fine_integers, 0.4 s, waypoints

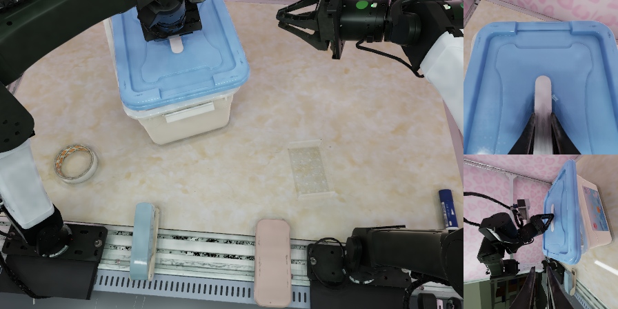R 313 -112 333, 29 91 -30, 6 -33 -94, 16. L 393 95 222, 53 16 -83, 33 -94 3, 21. Camera -100 -60 700, 43 3 -90, 8 -100 0
31255,-11230,33319,-18854,1431,-3165,1584,39303,9511,22182,-29023,-5113,-8846,2118

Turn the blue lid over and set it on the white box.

31832,-13234,31199,-20406,345,-2589,1600,39652,11296,22295,-27956,-5727,-9491,0
